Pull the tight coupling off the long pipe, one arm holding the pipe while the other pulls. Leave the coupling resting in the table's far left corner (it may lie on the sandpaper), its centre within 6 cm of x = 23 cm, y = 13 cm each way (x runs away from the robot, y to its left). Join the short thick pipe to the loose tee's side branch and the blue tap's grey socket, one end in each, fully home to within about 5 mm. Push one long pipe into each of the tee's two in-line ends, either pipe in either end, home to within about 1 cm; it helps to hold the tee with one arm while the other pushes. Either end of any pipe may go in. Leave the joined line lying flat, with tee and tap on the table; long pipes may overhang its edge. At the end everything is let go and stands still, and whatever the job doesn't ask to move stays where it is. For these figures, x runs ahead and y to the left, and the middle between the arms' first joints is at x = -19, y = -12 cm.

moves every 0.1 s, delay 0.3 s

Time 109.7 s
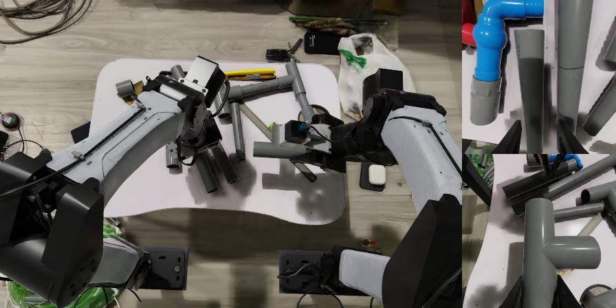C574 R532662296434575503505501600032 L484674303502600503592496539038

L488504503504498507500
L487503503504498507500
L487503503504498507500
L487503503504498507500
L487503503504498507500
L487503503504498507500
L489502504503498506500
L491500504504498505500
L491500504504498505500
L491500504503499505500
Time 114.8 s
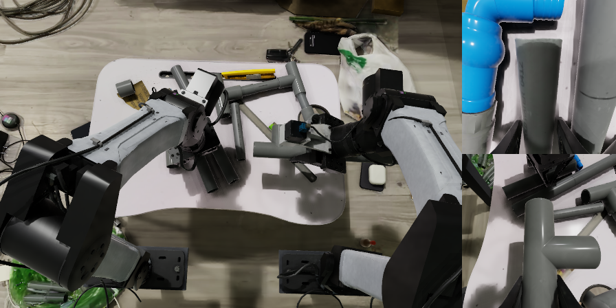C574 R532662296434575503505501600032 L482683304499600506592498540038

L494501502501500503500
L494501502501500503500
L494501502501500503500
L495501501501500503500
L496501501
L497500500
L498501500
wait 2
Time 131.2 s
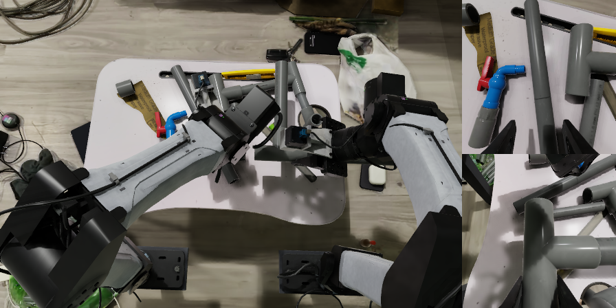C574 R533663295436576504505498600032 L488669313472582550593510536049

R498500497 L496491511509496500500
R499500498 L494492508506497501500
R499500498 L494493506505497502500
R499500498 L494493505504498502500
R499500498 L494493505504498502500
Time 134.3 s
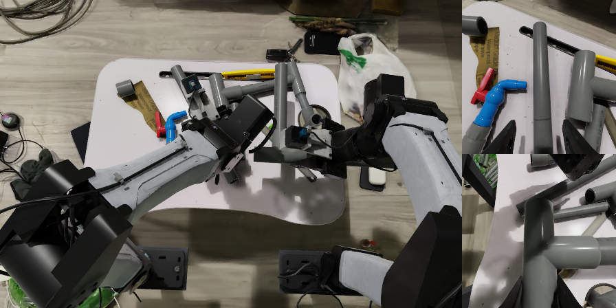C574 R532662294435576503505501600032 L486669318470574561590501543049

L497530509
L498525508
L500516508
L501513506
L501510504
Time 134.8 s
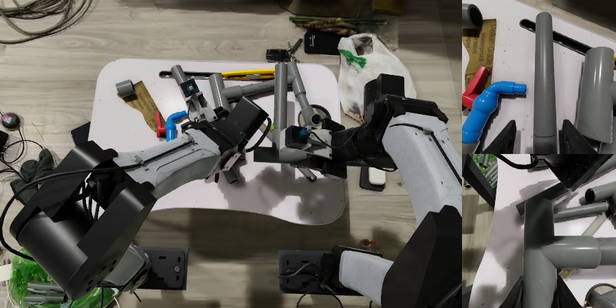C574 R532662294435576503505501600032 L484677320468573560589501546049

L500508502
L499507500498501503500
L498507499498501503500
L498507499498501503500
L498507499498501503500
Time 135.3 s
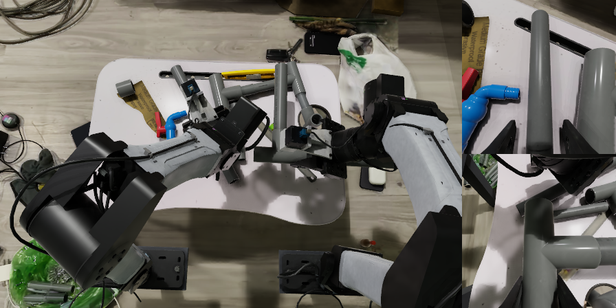C574 R532662294435576503505501600032 L484679322469572562589498546049

L499507499498501503500
L498507499498501503500
L498507499498501503500
L498507499498501503500
L499507499498501503500
L498507499498501503500
L499506499
L499504500
L499504499
L499504499
L499504499
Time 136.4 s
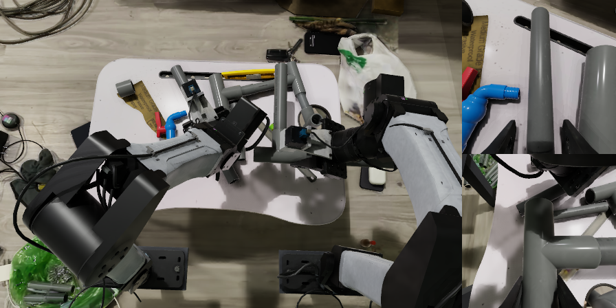C574 R532662294435576503505501600032 L484680322469572562589500545049

L499504499
L499504499
L499503499
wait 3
L500501500500500500460
L500501500500500500460
L500501500500500500469
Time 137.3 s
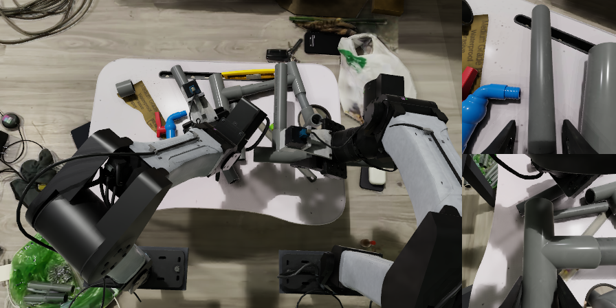C574 R532662294435576503505501600032 L484681322468572561589501545049

L500501500500500500474
L500501500500500500474
L500501500500500500474
L499482497
L498463495
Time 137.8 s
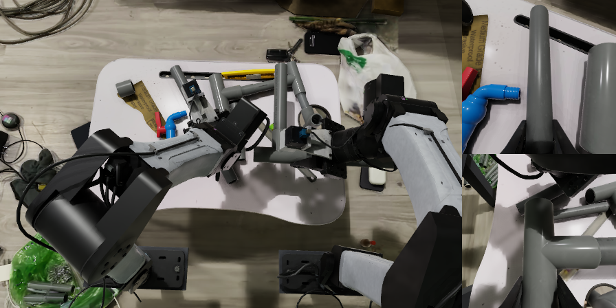C574 R532662294435576503505501600032 L484681322468572561589501545026

L494446489500509500490
L493431486501519498490
L491444481500531498490
L488468475497539501490
L490491473494546503490
L499497476495550502490
L506492480498553499490
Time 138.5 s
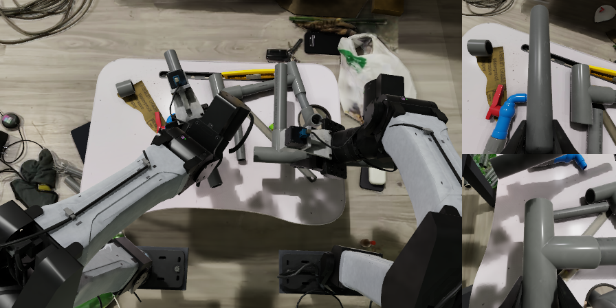C574 R532662294435576503505501600032 L479662318479570568595499530026

L510489482501556497490
L512488480502557497490
L513490475501559497490
L515491471501561496490
L515489469502561495490
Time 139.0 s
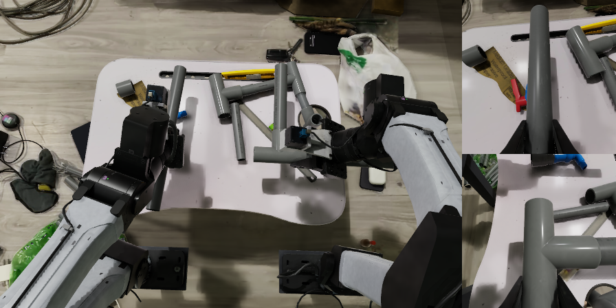C574 R532662294435576503505501600032 L469662308509576565599503483026

L516482471504562493490
L516476473506561492490
L517476471507560491490
L517478468507558490490
L525480472508546489490
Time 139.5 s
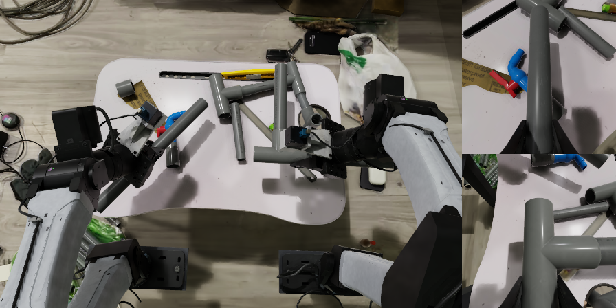C574 R532662294435576503505501600032 L463664299542581541573497432026

L532481476507532489490
L533481484506518490490
L530482491505510490490
L523484495503504490490
L518486496502501490490
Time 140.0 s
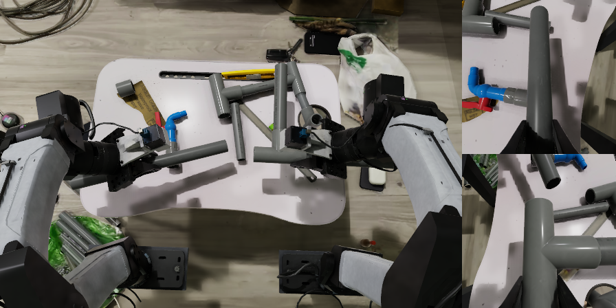C574 R532662294435576503505501600032 L465663291559580513526497403026

L515486497501500490490
L514486498502500491490
L514485498502500491490
L514485498502499491490
L513486499502499491490
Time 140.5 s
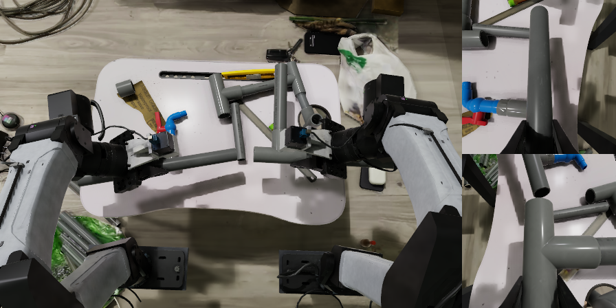C574 R532662294435576503505501600032 L468662289560579510519498402026

L513486499502499491490
L513486499501499491490
L513486499501499491490
L513486499501499491490
L513486499501499491490
L513486499501499491490
L512487499501499491490
L510490498501500492490
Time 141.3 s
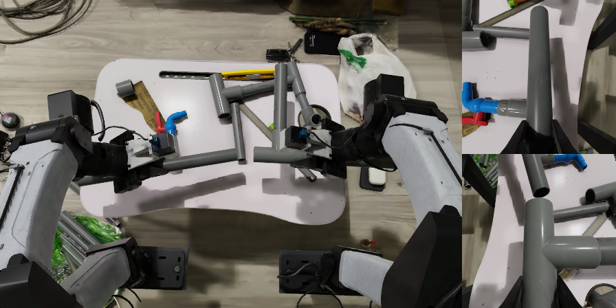C574 R532662294435576503505501600032 L468662289560579511519499402026

L507493499500500494490
L505495499500500496490
L504496499500500497490
L504496499500500497490
L504496499500500497490
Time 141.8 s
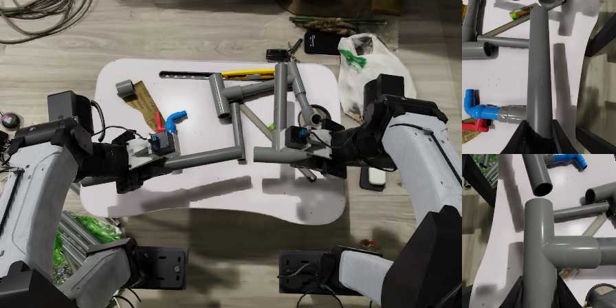C574 R532662294435576503505501600032 L471660289564576512520499402026

L504496499500500497490
L504496499500500497490
L504496499500500497490
L503496499
L502497500
L501498500
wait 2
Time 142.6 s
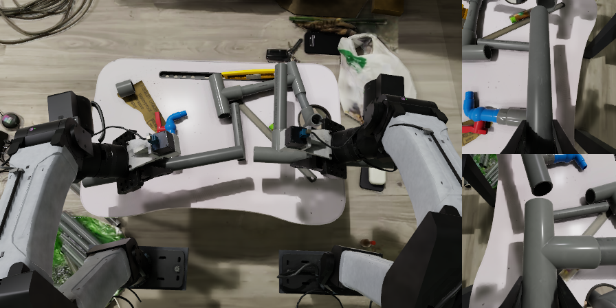C574 R532662294435576503505501600032 L471659289566575512520498402026

L508500501
L516500501
L517501502
L512501504
L505502507501497499490
L502501507
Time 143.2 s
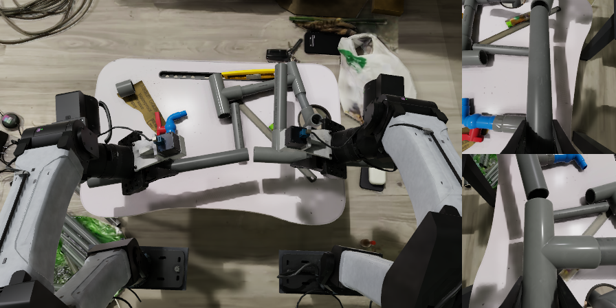C574 R532662294435576503505501600032 L475659288566574510517497402026

R499499498 L502501507
R499499498 L501500507
R499498498 L501500507
R499499498 L501500507503499499490
R499499498 L501500507503499499490
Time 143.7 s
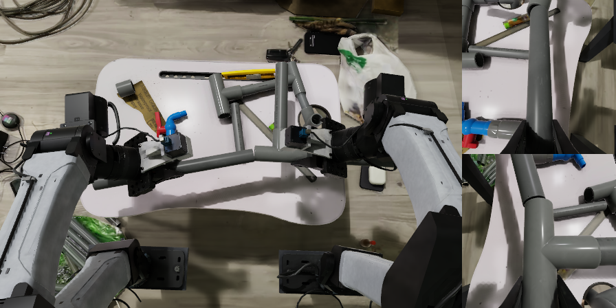C574 R532663294436576504505500600032 L477659287566575510519496402026

R499499498 L501500507503499499490
R499499498 L501500507503499499490
R499499498 L501500507503499499490
R499498498 L501500506
R499498498 L501499506
R498498498 L501499505
R498498497 L501499505
R498498497 L500499505
R498498497 L500499505
R498498497 L500499505
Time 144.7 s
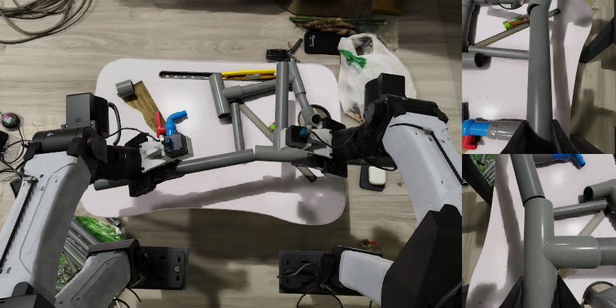C574 R533663295436576504506500600032 L477659287566574510519496402026

R498498497 L500499504
R498498497 L500499504
R498498497 L500499504
R498498497 L500499504
R498498497 L500499504
R498498497 L500499504
R498498497 L500498504
R498498497 L496500506
R498498497 L491501509502500499490
R498498497 L492500508
R498498498 L494500507
R498499498 L498499507
R499499498 L501498507
R499499498 L502499506
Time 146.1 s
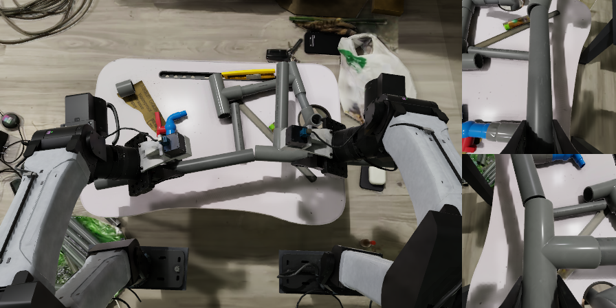C574 R533663294435576504506500600032 L477660288568573509518495402026

R498499498 L502499507
R498499498 L501499506
R497500497 L500499505
R496500497 L500499505
R496500496 L499500505
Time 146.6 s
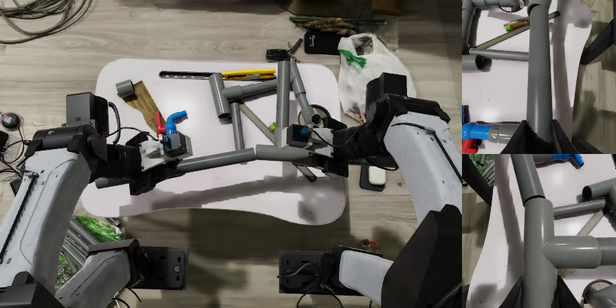C574 R533662295436576504506500600032 L477660288568573510518496402026

R496500496 L499500505
R496500496 L499500505
R496500496 L499500505
R496500496 L499500505
R496500496 L499500505
R496500496 L499500505
R496500496 L499500505
R496500496 L499500505
R496500496 L495500506501500500490
R496500496 L490500507
R496500496 L491500507
R496500497 L492499506
R497500498 L497498506
R502503504503500499490 L503498501
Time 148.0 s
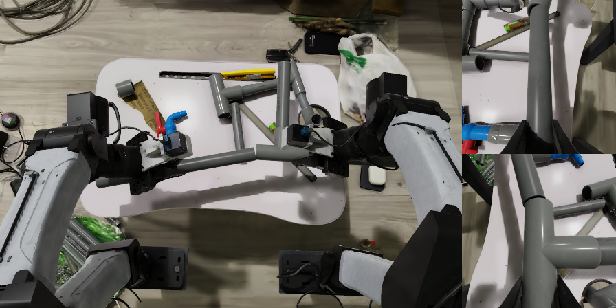C574 R533662295436576504506500600032 L477660288569572510518496402026

R503503507504500498490 L505499499
R503503507504500498490 L505499498
R502503507504500499490 L504499497
R502502507504500499490 L503499497
R501502506504500500490 L503499497
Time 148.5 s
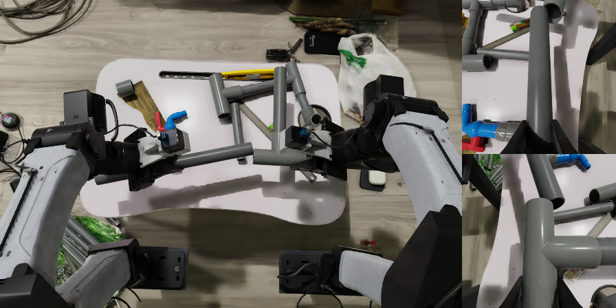C574 R532662292434575500505505600032 L476660291568572512520499402026

R501502506504500500490 L503499497
R501502506504500500490 L503499497
R501502506504500500490 L502499497
R501502506504500500490 L502499497
R501502506504500500490 L503499497
R501502506504500500490 L503499496
R501502506504500500490 L502499496
R501502505503500500490 L502499496
R501502505503500500490 L502499496
R501502505503500500490 L502499496
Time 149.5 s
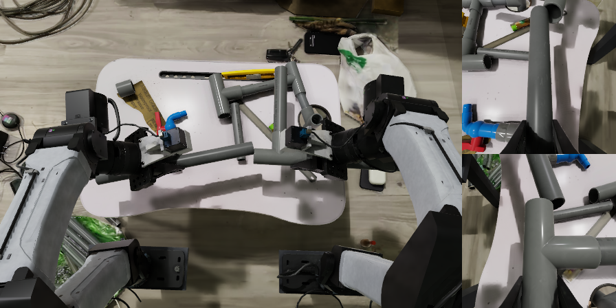C574 R532662293435576501505504600032 L477660291567573513520499402026

R501502505503500500490 L502499496
R501502505503500500490 L502499496
R501502505503500500490 L502499497
R501502505503500500490 L502499497
R501501505 L502499497
R501500505 L502498497
R501500504 L502498497
R501500504 L502498497
R501500504 L502498497
R501500504 L502498497
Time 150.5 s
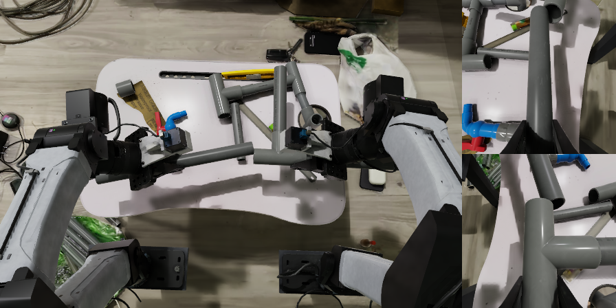C574 R532662293434576501505503600032 L477660291567573513520499402026

R501500504 L502498497
R501500504 L502498497
R501500504 L502498497
R501500504 L502498498
R501499504 L502499497
R500500503 L501499497
R500500503 L501499497
R500500503 L498498496499500500490
R500499503 L496496495498499501490
R500500503 L494496494
R501500503 L493497493
R502501502 L494499493
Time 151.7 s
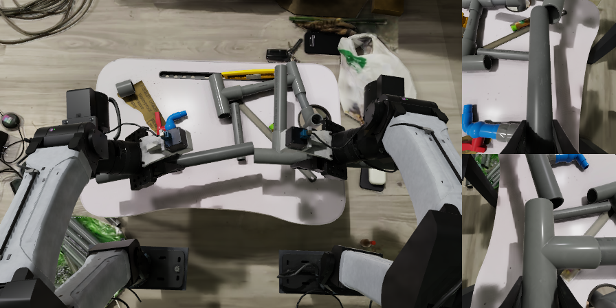C574 R532662293434575502505502600032 L477660291567573512520499402026

R503502502 L495500494
R503502502500500497490 L495501495
R503502502500500497490 L496502496
R504503502500500496490 L496502496
R504503502500500496490 L496502497
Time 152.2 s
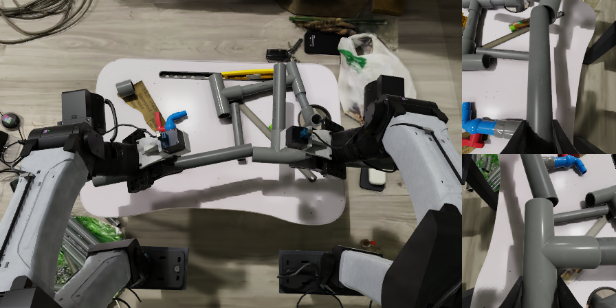C574 R531662293432574502505502600032 L476658289567573512520497402026

R504503502500500496490 L496503497
R504503502500500496490 L496503497
R504503502500500496490 L496503497
R504503502500500496490 L496503497
R504503502500500496490 L496503497
R504503502500500496490 L496503497
R504503502500500496490 L497503497
R504503502500500496490 L498503498
R504502502500500497490 L498503498
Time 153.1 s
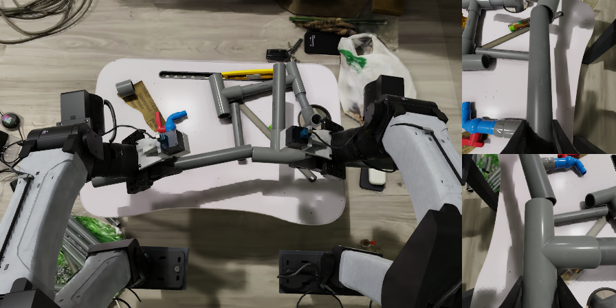C574 R531662293432573502505501600032 L476658289567573512520498402026

R504501502 L498503499
R504502501 L499503499
R504501501 L499503499
R504501502 L498503499
R504501501 L498502499
R504501501 L498503499
R504501502 L499502499
R504501502 L498502499
R504501501 L498503499
R504501501 L498503499
R504501502 L499502499
R504501502 L499503499
R504501501 L498503499
R504501502 L498502499
R504501502 L498503499
R504501501 L499502499
R504501502 L498503499
R504501502 L498503499
R504501501 L501501497500499502490
R504501501 L505500494499499503490
R504501502 L505500492499499503490
R504501502 L505502491
R504501502 L505504492
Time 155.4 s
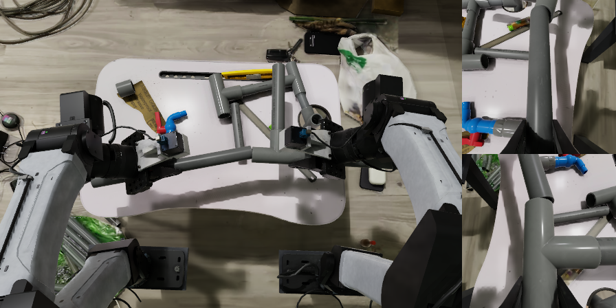C574 R531662293433574502505502600032 L476658288566574512519499402026

R504501503 L505504493
R502499503501501499490 L506503497497503497490
R500498502501501501490 L506502503498506495490
R498497503501501502490 L508503506498509493490
R496495503502501503490 L508501508499511492490
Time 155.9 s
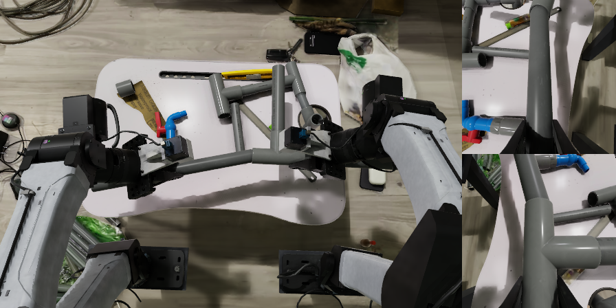C574 R531662293433574501504502600032 L476658287564576513520500402026

R494493503502500505490 L509499508500511491490
R491492502501500507490 L510498508501511490490
R491491502501500507490 L511496508500511491490
R491491501501500507490 L512494508500510492490
R490490501501500507490 L514493509499510492490
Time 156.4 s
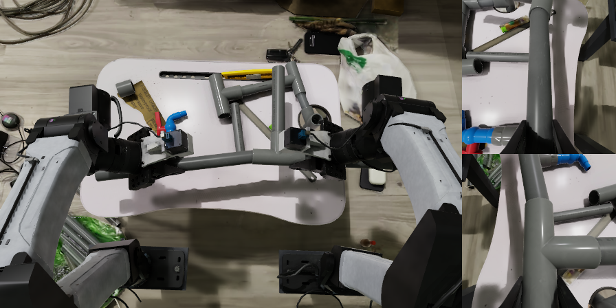C574 R531662293434575501504503600032 L477660290568573505511496401026

R490490501501501507490 L515493510499509493490
R491491501501501507490 L517493509499508493490
R491491500500500507490 L519493507499506493490
R491491498500500507490 L520492503498504494490
R491491498500500506490 L522491501498502495490
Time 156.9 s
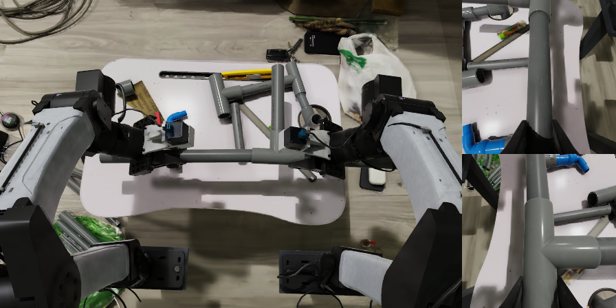C574 R531662293433574502504502600032 L478660294570571498499497400026

R492491499500500506490 L522491500497501495490
R492491499500500506490 L521490499498500495490
R492491500501500507490 L518490500498500496490
R491491501501501507490 L517489501499500496490
R492491501501501506490 L518489501500500496490
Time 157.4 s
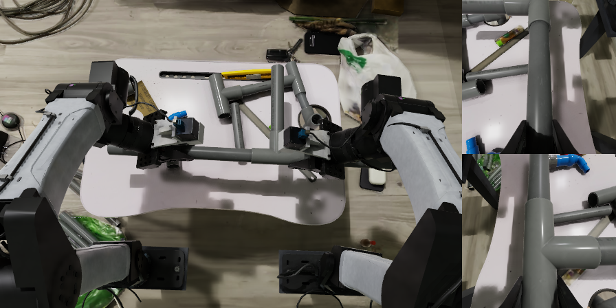C574 R531662293433574501504502600032 L482660296569572494494497400026

R492491501501500507490 L518489501500500496490
R491491500501500507490 L517489501501501496490
R490490500501500507490 L516490501500501495490
R489490500501500507490 L515491501500501494490
R489490500501500507490 L515491501500501494490
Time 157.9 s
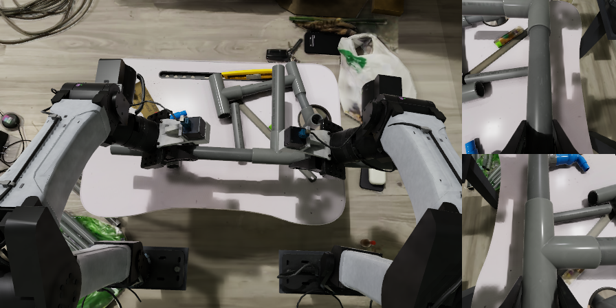C574 R531662293434575501505503600032 L484659295567574494495497400026

R489490500501500507490 L515491501500501494490
R489490500501500507490 L515491501500501494490
R489490500501500507490 L515491501500501494490
R489490500501500507490 L515491501500501494490
R496495501501500503490 L508496502500500497530
R504500502501501498490 L500502504500500501530
R503500502 L499481503500500500526
R505500502 L492463505500498501500
R504499501 L485461506496488507500
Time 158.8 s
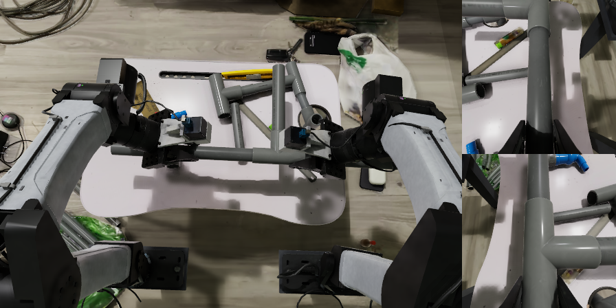C574 R531662293434575501504502600032 L485659295568573494494497400042

R504499501 L478469505490477513500
R499499499501500499490 L476488500483468517500
R494500498 L474501502479463521500
R487501496500499499490 L474509505478460522500
R483501494500499499490 L475510509479458523500
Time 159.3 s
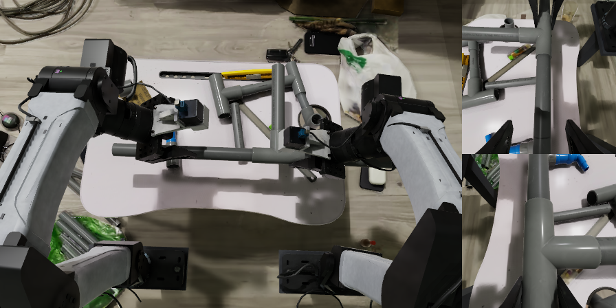C574 R531663294434575502504502600032 L485645297568573498502496400055

R482500495501499498490 L476510511480458524500
R482500496 L475509512482457524500
R483500497502501498490 L474509513483456525500
R483501498502501498490 L473510513483456525500
R483501499 L474511513483456525500
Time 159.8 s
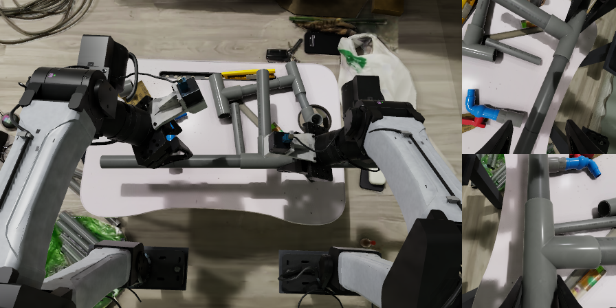C574 R524664291435576497499503600032 L480645296552585502544475414055

R483501500502501499490 L473513513483455525500
R483500500503501499490 L473516512483455525500
R483500501503501499490 L473516512484456526500
R483500501504501499490 L473521512484456526500
R482500502504501499490 L473525511485457526500
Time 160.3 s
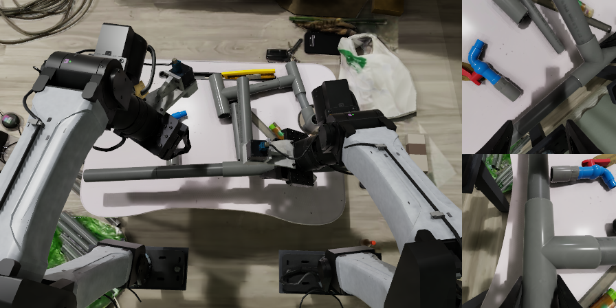C574 R516665288436576494495504600032 L477647297532595498581472449055

R485499503504501499490 L475535510488463524500
R487498505504502499490 L477541510491470522500
R492498507504502499490 L480539510495478518500
R495498507504502500490 L482536509498483516500
R498498507504503500490 L484524510501489513500
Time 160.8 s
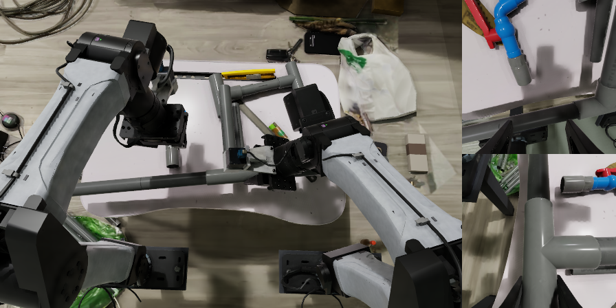C574 R508666285437577491492505600032 L473655298515598485599484495055

R500498507504502500490 L485516511503493511500
R501498507504502500490 L486512510503495510500
R501497506504502500490 L486511509503496510500
R501497506504502500490 L486511507502497510500
R501497506505501500490 L485511507502497510500
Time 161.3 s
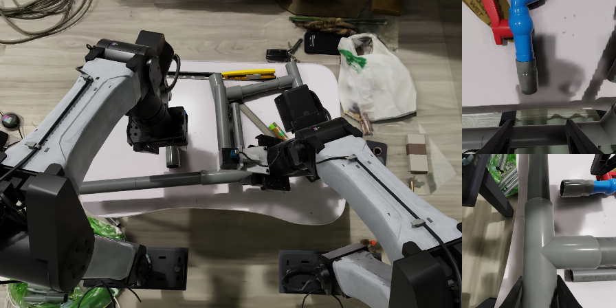C574 R506667285437577491492505600032 L472662298511597481599491510055

R501497506505501500490 L485511506501498510500
R501497506505501500490 L485510506501498510500
R501497506505501500490 L485510506501498510500
R501497506505501500490 L485510506501498510500
R501497506505501501490 L485510506501498510500
R501497506504501501490 L485510506501498510500
R501497506504501501490 L487509506502498509500
R501496507504501501490 L489506504502498508500
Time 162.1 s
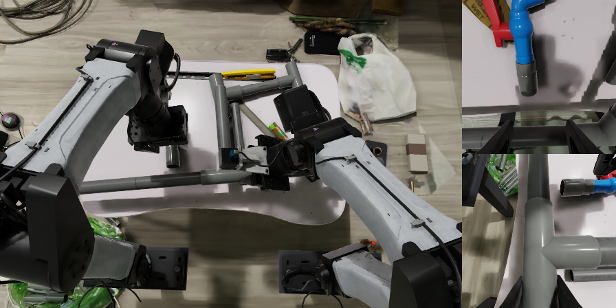C574 R506667285438578491492505600032 L472663299511598481599491511055

R501496507504501501490 L492504503502499506500
R501496507504502501490 L493502502501499504500
R501496507504502501490 L494502502501500504500
R501496507504501501490 L495501501501500503500
R501496507505501501490 L495501501501500503500
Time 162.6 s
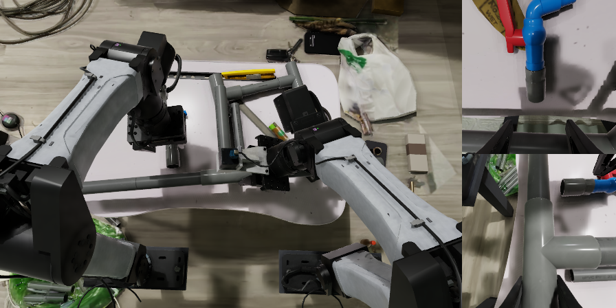C574 R506667285438578491492505600032 L469665300506598482599497512055

R501496507505501501490 L495501501500500503500
R501496507504501501490 L495501501500500503500
R501496507504501501490 L495501501500500503500
R501496507504501501490 L496501501501500503500
R501496506504501501490 L496501501501500503500
R501496507504501501490 L496501501
R501496506504501501490 L496501500
R501496506504501501490 L497501500
R501496506504501501490 L497501500
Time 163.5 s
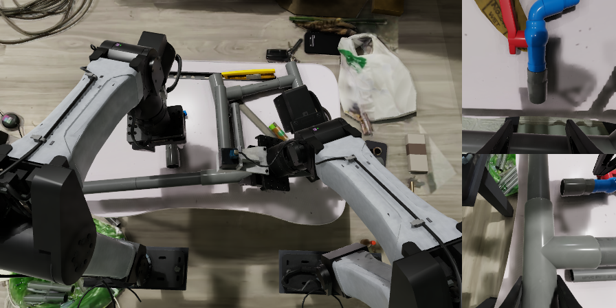C574 R506667285438578491492505600032 L469665300505598482599498513055

R500496506504501501490 L497500501
R500496506504501501490 L497500501
R500497505504501500490 L497500501
R501497504503501500490 L497500501
R501497504503501500490 L497500501
R502498504 L497500501
R501498503 L498500500
R501498503
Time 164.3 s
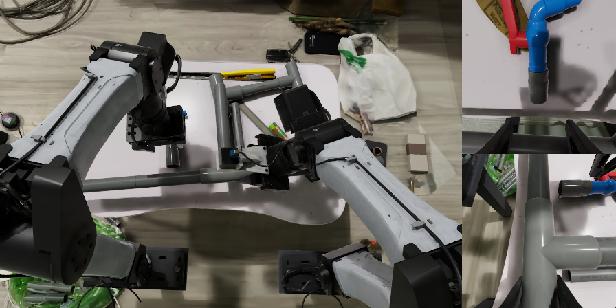C574 R505666286438578492492504600032 L469665300504598483599498513055

R501498503
R502498504
R502498504
R501499503
R501499502
R501499502
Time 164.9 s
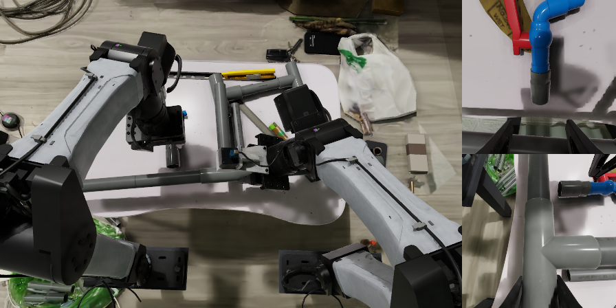C574 R505666286437578493493503600032 L468665300503598483599499512055

R501499502
R501499502
R501500502
L501510502
L501522502
L502534503
L502542504
L503538506
L503532506
L503521508
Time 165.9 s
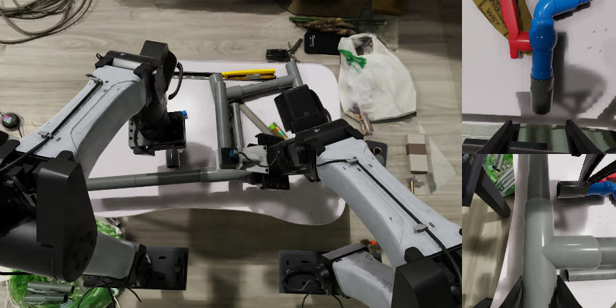C574 R505666286438578494493502600032 L468671299503598482599500513055

L503516506
L502511505
L502508502
L502506501
L501505499
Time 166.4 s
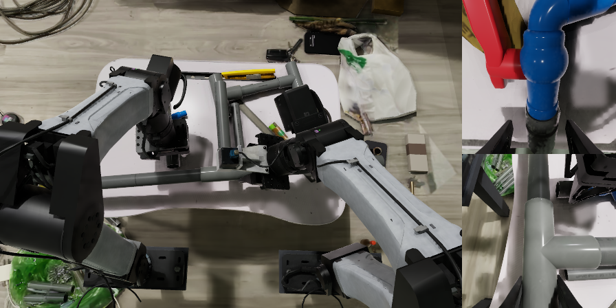C574 R506666287438578494493502600032 L468681300503599483599499513055

L501505498
L501504498
L501504498
L501504498
L501504498
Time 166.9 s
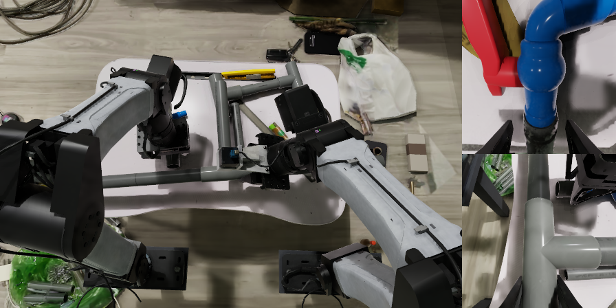C574 R506666287438578494493502600032 L468682301503599485599499513055

L501504498
L501504498
L501503499
L501502499
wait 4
L500500501500499500460
L500500501500499500460
L500500501500500500463
